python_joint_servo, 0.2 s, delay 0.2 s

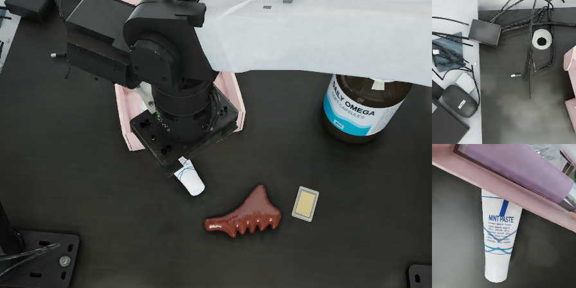R joints 72 119 100 -68 2 28, 136 78 81, 6 4 -100, 69 -73 1, 51. L joints 12 77 97 -84 6 11, 274 351 297, 46 -1 -89, 0 -100 1, 92. Camera -98 19 556, 46 4 -89, 9 -100 0
right.servo_j([1.253, 2.071, 1.741, -1.184, 0.042, 0.492])
right.gripper.move(0.051)
left.servo_j([0.212, 1.340, 1.698, -1.462, 0.107, 0.186])
left.gripper.move(0.092)

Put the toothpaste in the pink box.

right.servo_j([1.259, 2.067, 1.679, -1.120, 0.055, 0.587])
right.gripper.move(0.052)
